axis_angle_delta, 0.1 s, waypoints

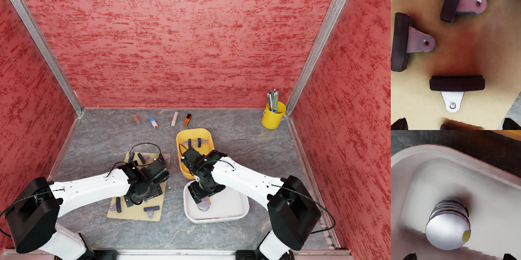R 211 -104 100, 9 0 -100, 48 -88 4, 65. L 222 133 69, 28 13 -95, 40 -92 -1, 79. Camera -128 -62 888, 63 0 -77, 0 -100 0

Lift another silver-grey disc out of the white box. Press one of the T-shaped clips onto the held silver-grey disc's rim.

right position: -1.8 0.2 0.3; rotation: 0.23 0.09 -0.97 9.1; gripper: 6.6
left position: 0.0 0.0 0.0; rotation: -0.65 0.57 -0.50 0.5; gripper: 7.9
